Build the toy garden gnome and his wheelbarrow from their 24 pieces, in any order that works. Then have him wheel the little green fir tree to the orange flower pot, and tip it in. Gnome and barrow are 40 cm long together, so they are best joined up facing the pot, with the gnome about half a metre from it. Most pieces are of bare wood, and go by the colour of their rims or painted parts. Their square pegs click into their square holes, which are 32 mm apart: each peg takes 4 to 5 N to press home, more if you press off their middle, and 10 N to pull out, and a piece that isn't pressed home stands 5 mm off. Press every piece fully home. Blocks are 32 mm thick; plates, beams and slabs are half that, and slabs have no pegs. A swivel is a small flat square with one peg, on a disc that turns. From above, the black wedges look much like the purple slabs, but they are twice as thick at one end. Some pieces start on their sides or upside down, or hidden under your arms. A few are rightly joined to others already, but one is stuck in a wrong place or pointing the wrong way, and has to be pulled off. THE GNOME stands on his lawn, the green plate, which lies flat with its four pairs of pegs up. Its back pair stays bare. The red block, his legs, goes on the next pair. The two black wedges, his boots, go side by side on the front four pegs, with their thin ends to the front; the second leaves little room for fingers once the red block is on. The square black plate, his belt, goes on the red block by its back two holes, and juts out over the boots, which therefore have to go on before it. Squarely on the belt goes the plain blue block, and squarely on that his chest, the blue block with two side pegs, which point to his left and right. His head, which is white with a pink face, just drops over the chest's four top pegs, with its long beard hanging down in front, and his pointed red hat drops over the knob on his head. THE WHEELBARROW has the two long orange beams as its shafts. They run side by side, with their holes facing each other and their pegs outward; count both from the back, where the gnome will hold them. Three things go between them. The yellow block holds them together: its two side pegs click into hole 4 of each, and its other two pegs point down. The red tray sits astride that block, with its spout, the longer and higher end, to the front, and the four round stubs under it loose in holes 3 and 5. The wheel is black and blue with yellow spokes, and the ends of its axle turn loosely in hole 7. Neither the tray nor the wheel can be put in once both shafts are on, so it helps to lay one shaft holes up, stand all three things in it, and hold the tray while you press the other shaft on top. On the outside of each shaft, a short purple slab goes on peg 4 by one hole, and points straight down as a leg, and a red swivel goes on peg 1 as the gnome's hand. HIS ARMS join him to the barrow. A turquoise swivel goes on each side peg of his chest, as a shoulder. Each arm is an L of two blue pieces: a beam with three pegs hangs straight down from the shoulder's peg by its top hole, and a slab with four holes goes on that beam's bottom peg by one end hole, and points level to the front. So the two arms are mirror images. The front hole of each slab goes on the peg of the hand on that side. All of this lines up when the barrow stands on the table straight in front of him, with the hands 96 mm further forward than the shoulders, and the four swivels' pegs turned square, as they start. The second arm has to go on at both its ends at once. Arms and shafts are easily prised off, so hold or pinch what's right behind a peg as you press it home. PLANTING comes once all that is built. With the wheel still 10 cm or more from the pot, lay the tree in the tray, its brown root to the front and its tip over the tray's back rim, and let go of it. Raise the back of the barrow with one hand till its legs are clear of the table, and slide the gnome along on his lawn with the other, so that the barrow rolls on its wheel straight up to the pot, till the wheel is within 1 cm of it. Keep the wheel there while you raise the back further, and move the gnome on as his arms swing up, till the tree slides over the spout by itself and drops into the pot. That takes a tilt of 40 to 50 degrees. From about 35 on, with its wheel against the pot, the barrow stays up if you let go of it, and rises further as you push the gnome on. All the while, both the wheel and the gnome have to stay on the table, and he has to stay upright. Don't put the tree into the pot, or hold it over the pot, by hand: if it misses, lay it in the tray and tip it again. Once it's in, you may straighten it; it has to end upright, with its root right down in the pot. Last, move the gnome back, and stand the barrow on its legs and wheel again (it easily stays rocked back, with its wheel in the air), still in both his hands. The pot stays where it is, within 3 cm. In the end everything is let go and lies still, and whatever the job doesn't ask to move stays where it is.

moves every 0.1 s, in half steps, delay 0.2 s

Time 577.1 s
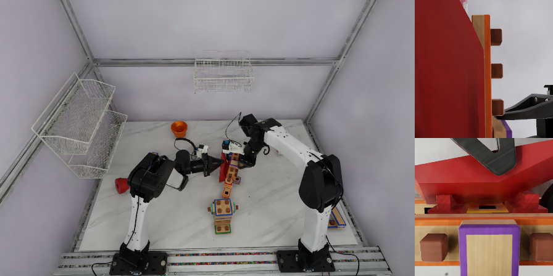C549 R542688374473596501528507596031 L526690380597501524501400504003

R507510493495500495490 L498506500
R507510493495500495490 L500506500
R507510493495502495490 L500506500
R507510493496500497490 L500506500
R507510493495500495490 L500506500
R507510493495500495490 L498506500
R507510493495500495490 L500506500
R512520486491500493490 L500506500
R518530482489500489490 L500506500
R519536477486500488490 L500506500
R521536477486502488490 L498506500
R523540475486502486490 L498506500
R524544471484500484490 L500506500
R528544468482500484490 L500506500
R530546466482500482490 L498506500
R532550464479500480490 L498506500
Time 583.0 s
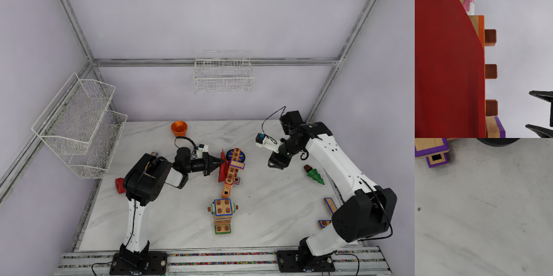C549 R574670369481594527553487584056 L526689380597507524506400507003

R574452515548526494500 L503394508511500489498
R578454512550528494500 L505384509513500488498
R570460511544526494500 L505382511516500486498
R573458507547528492500 L508374515518500486498
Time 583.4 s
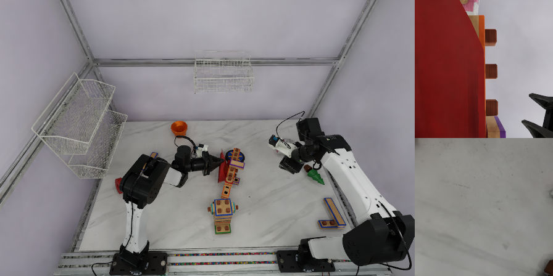C549 R585668365488590541562474574056 L526688380596511524508401512003

R575458504549530492500 L512366517522498485498
R567462505545526492500 L512364517522498485498
R545456518538518495500 L522344527525492491498
R522456533532510496500 L521348525527494488498
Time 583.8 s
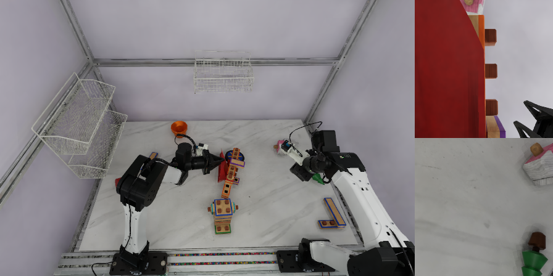C549 R597668359499584554570462560056 L526687381596515525511402518003

R513462535526506497500 L517352524530496486498
R512466529522506497500 L522338531533492488498
R512468527520506499500 L518344528532494486498
R512468527520506499500 L517338524536496483498
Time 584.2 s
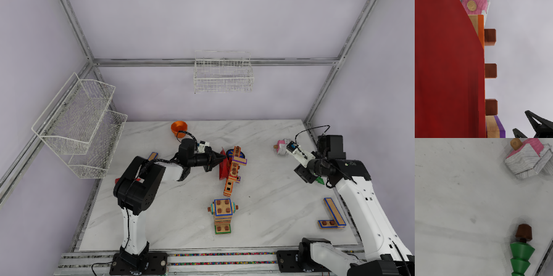C549 R599667360501581558571458557056 L528685382594521527516404521003

R510468527520506499500 L510344517538498479498
R510468527520504499500 L508350515537500477498
R510468527520506499500 L510350515537502475498
R510468527520506499500 L512344515539502473498
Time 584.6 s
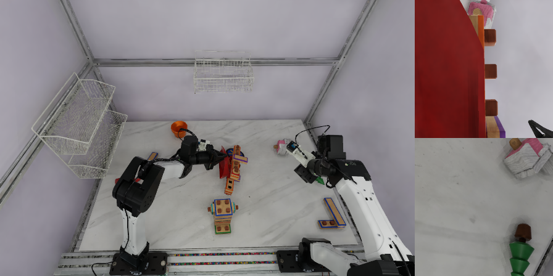C549 R599667360501581558571458557056 L529684384592526529520405524003

R510468527520504499500 L512342515541502473498
R510468527520504499500 L512342515541502473498
R510468527520504499500 L512342515541502473498
R510468527520504499500 L512342515541502473498
R510468527520504499500 L512342515541502473498
R508468527520504499500 L510348513539502475498
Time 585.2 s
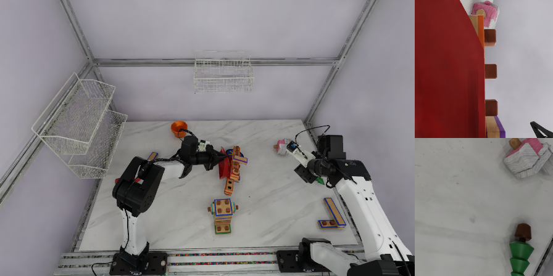C549 R599667360501581558571458556056 L529684384592527529520405524003

R507470523518504500500 L512366513536502479498
R505474520516504500500 L525392523526494497498
R504478516514504500500 L539420535516486514498
R506478513514502498500 L543444537510480531498
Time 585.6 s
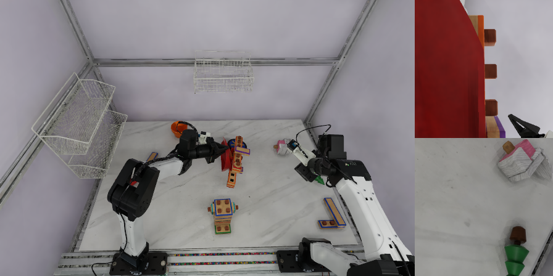C549 R600666362502580561572457555056 L530670386593518531514402515003

R505480511512502498500 L535464536509476539498
R505480511512502498500 L518492530508476545498
R505480511512502498500 L508516527505476552498
R505480511512502498500 L501532522505478554498
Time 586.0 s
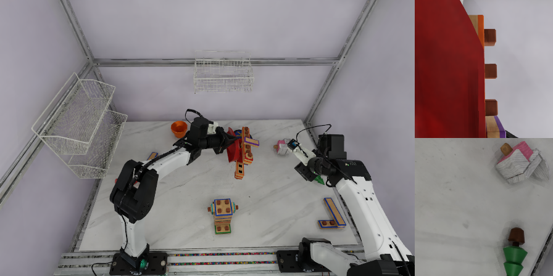C549 R600665362502579561572456554056 L539660390588529537526404512003

R505480511512502498500 L500540518505482556498
R504480512512502498500 L496552513505486558498
R503484510510502499500 L491560509504488560498
R503490506506502499500 L484558502506492560498
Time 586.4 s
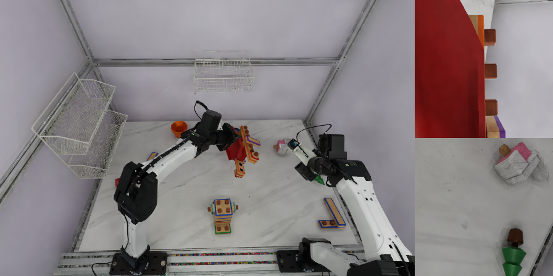C549 R600665363502578562572455553056 L541659391575549545548413514003

R502494504 L480554501508494560498
R502496504 L475550497510496559498
R502496504 L471548496510498559498
R501496504 L467548492510500559498
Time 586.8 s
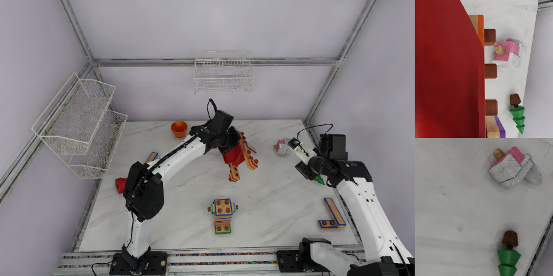C549 R600663363503577564572454552056 L540665388558567546570430514003

R501496504 L463550493510502561498
R501496504 L459550491510504563498
R501496504 L456552489510506563498
R501496504 L452554488510506563498
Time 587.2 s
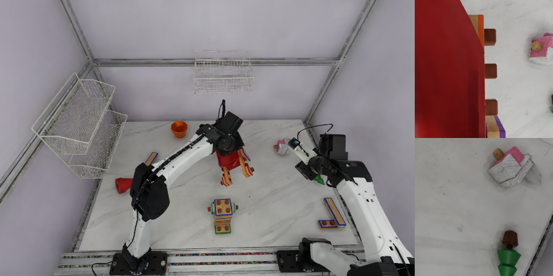C549 R600663363503577564572454552056 L538668383541579546585449510003

R500496502 L448556487510508565498
L448564491512508563498
L449570494512508561498
L454582502511506551498
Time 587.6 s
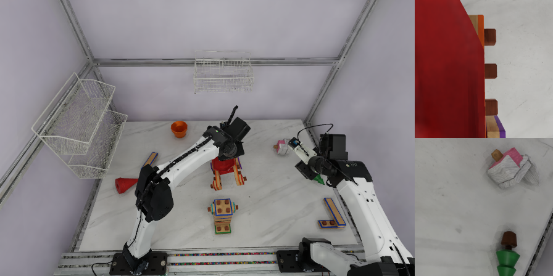C549 R600663364503576565572454552056 L534673378524586546596471504003

L456592506508502543498
L461588509507500537498
L472562518510500527498
L480550521513500521498
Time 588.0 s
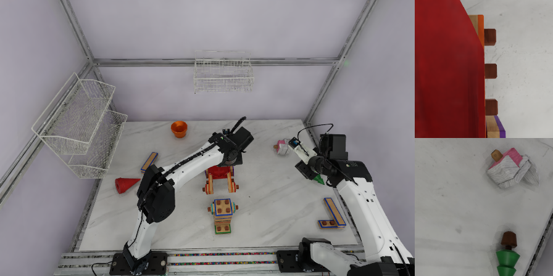C549 R600663364503576565572454551056 L529683374510589545599490498003

L482550520512498519498
L482552516510498519498
L482548516509498519498
L480544517508498517498
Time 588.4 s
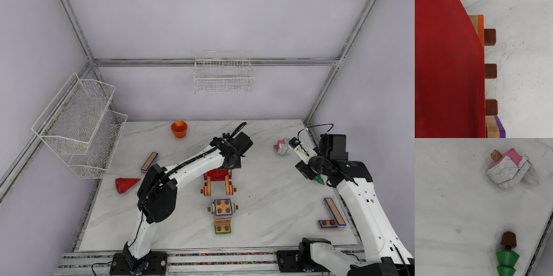C549 R600663364503576565572454551056 L529686375509588547600492497003

L478546517508496517498
L476552515507496519498
L476548515507496519498
L478542515509496519498
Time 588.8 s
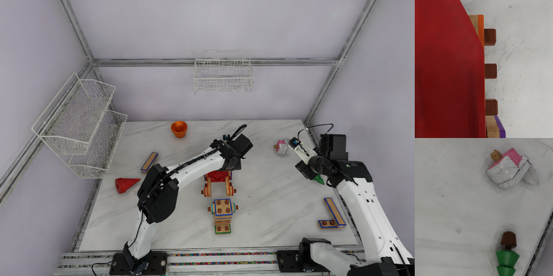C549 R600663364503576565572454551056 L529689375509588547600492497003

L476540515509496519498
L475540513507496519498
L475536513507496519498
L475534513507496519498
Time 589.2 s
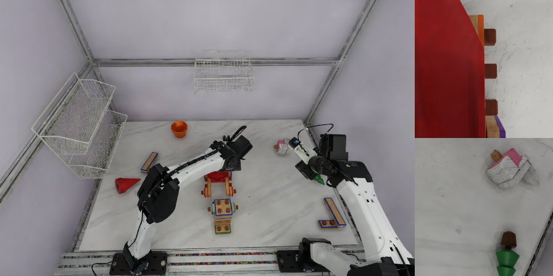C549 R600663364503576565572454551056 L529690375509587548600491497003

L475534513507496519498
L475534513507496519498
L475534513507496519498
L475534513507496519498
L477532511504496518498
L481522509504498514498
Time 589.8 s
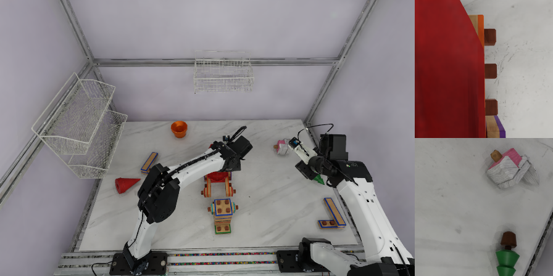C549 R600663364503576565572454551056 L529691375508587548600493497003

L487506508505498507498
L491496505505498505498
L491494505504498503498
L491494505504498503498
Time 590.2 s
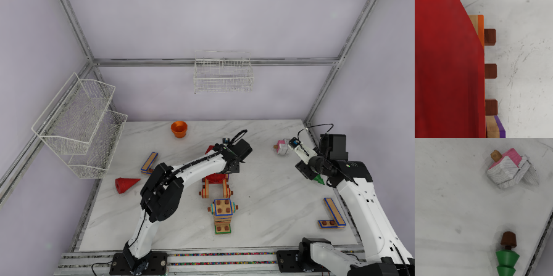C549 R600663364503576565572454551056 L527695376503587548600498497003

L493494505
L490494503
L490494503
L490494503
L490494503
L490494503
L492494503
L492494503
L490494503
L490494503
L492494503
L492494503
L492494503
L492494503
L492494503
L492494503
L492494501
L494494501
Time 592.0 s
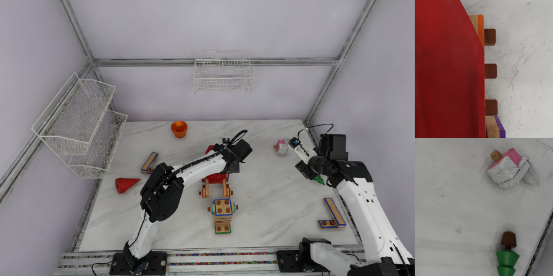C549 R600663364503576565572454551056 L527695376503587549600498498003

L494496501
L496496499
L496496499
L496496499
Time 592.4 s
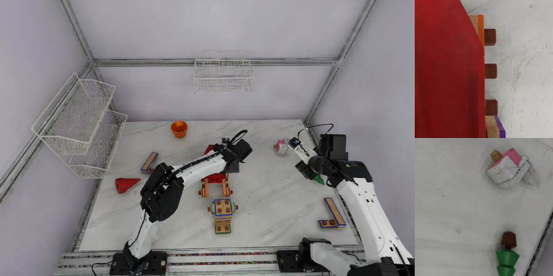C549 R600663364503576565572454551056 L527695377501587550600499498003

L496496499
L496496499
L496496499
L498496498
L498496498
L498494498
L498494498
L498494498
L498494498
L498494498
L498494498
L498494498
L500494500
L500494500
L500494500
L500494500
L500494500
L500494500
L502492502
L502492502
L502492502
L502492502
L502492502
L502492502
L502492502
L502492502
L502492502
L502492502
L502492502
L502492502
L502492502
L502498502
L502502502
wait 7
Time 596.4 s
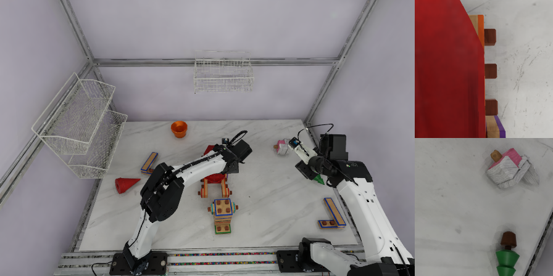C549 R600663364503576565572454551056 L526696376501587550600500498003

hold
hold
R515524488491496489500 L500502500500500500526
R527546478479490477500 L500502500500500500526
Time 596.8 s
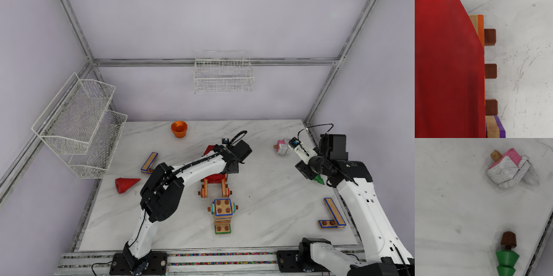C549 R600663364503576565572454551056 L526696377501586550600500498003

R538566465470486468500 L500504498498502500518
R543578454461482465500 L501522490492502503500
R543584444455478463500 L500536488486502504500
R543582440453476464500 L500540486486502504500
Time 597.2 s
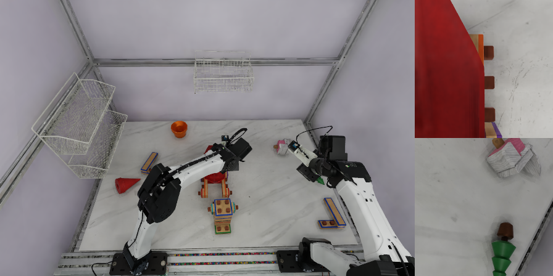C549 R603667362508579561566450556056 L526691378502583555600498499028

R540578436451474466500 L500540486484502504500
R538574433449472466500 L500542486484502504500
R537570429448470468500 L501526480486502504500
R535568425446470471500 L503512475486502504500
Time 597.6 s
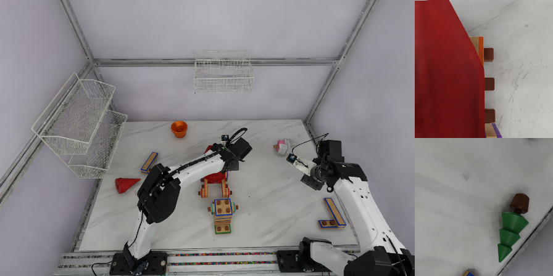C549 R610677355517587547552452570056 L526691378502583556600498499028

R533562425446470475500 L502486466484502504500
R529556426449472478500 L499458458484500502500
R522546435456476484500 L497458458486500502500
R521544429454474484500 L491484465484498504500
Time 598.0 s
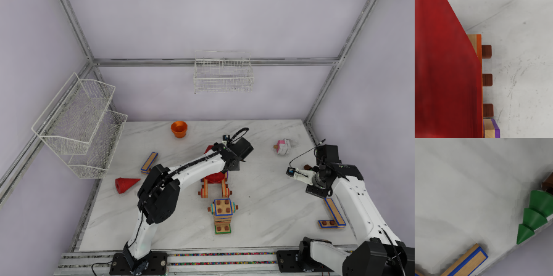C549 R615685348525592531537461585056 L527688377502583555600499497028

R523546425450472484500 L488518471483498506500
R525548414444468485500 L491542479481498509500
R525546410440468486500 L493548481481498507500
R522542408438466488500 L496546482483498506500
